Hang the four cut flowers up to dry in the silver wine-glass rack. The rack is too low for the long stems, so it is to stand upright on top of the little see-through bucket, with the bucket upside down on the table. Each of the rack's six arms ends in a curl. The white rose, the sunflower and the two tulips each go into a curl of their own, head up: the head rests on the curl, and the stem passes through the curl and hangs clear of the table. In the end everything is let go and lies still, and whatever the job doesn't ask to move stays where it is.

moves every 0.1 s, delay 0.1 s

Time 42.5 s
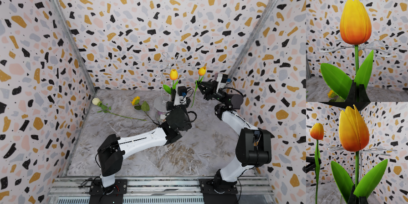C549 R560613389412469536539498592004 L528610374482484597598495518004

R482496531501499500500 L503505535499499503500
R480497530501499500500 L501504532
R477498528 L502503530
R473498519 L510503525
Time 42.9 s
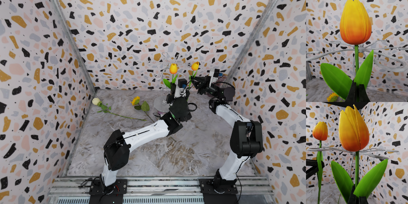C549 R554613399411469533536497593004 L528610385479484596598497521004

R470497512501500501500 L516505520
R472496510 L521506510
R476496512 L523507501
R485497517 L516505498
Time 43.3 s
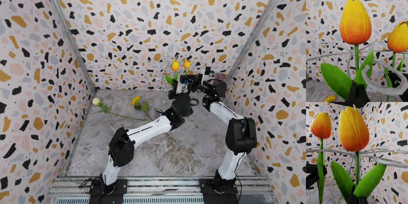C549 R544613402410469531534498594004 L531610390480484597598497520004

R492498520 L510504497
R502497520 L504503498
R509498518 L501502500
R508497511 L501502500
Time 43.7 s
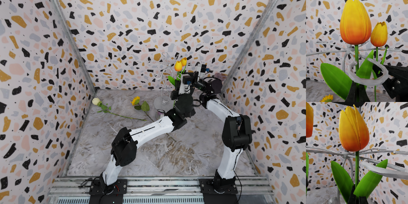C549 R541614408411468532535497594004 L534611390481484597598497519004

R507497505 L501502500
R504496501 L501503500
R501496499 L500504500
R501496499 L500503500
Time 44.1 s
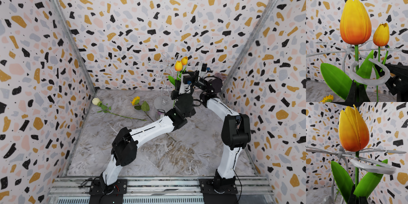C549 R543614410411468533536497593004 L535611390481484597598498519004

R501496499
R501497499
hold
hold
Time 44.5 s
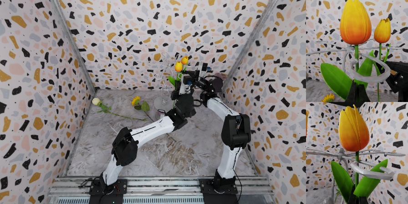C549 R543613410411468533536497593004 L535612390480485597598499520004

hold
hold
hold
hold
